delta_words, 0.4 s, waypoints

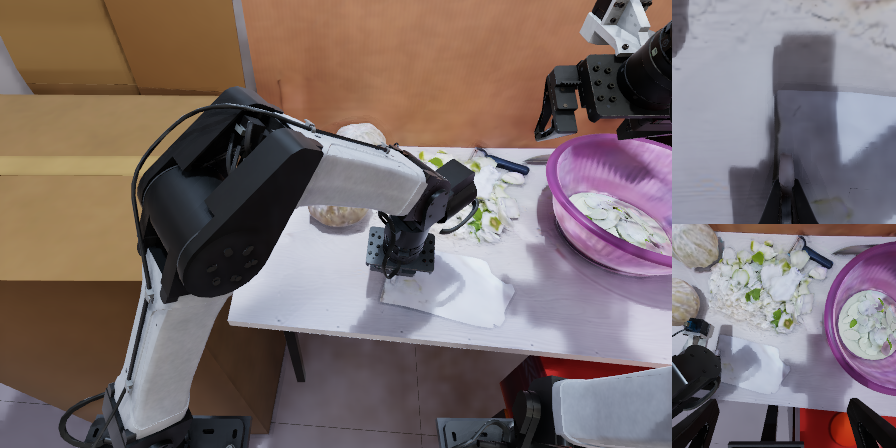R 286 252 353, 0 90 44, 100 0 0, 95. L 99 538 350, 1 98 20, 99 2 -16, 8. Camera 555, 0 76 65, 100 1 0

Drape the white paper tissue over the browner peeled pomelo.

R right 0 L left 21 up 95 away 62 cw 18 tipright 1 close 8
